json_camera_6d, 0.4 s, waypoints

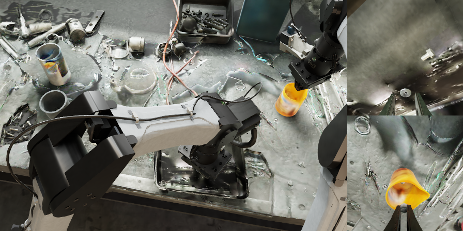R 314 -74 729, -2 42 91, 90 -39 20, 10. L 65 122 710, -2 49 87, 78 55 -29, 28. Camera 707, 3 -47 -88
{"right": {"position": [0.314, -0.074, 0.729], "rotation": [-0.435, -0.819, 0.375, 0.900, -0.387, 0.200], "gripper": 0.010}, "left": {"position": [0.065, 0.122, 0.710], "rotation": [0.625, -0.674, 0.393, 0.780, 0.553, -0.292], "gripper": 0.028}}

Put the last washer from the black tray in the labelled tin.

{"right": {"position": [0.314, -0.056, 0.760], "rotation": [-0.436, -0.787, 0.436, 0.899, -0.369, 0.235], "gripper": 0.000}, "left": {"position": [0.065, 0.127, 0.717], "rotation": [0.625, -0.669, 0.402, 0.780, 0.555, -0.290], "gripper": 0.028}}
